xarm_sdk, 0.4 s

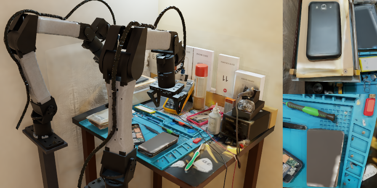R 308 -119 151, 14 3 -99, 17 -98 0, 85. L 371 262 193, 66 2 -75, 2 -100 0, 87. Camera -397 -781 592, 61 70 -38, 75 -66 0
right.set_servo_cartesian([308.0, -119.5, 150.8, -179.8, -8.2, 10.0])
right.set_gripper_position(775)
left.set_servo_cartesian([370.9, 262.2, 192.7, -179.8, -41.1, 1.2])
left.set_gripper_position(794)

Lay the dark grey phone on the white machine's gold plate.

right.set_servo_cartesian([308.1, -119.5, 150.7, -179.8, -8.2, 9.9])
right.set_gripper_position(768)
left.set_servo_cartesian([370.3, 261.3, 201.3, -179.6, -41.9, 0.4])
left.set_gripper_position(800)
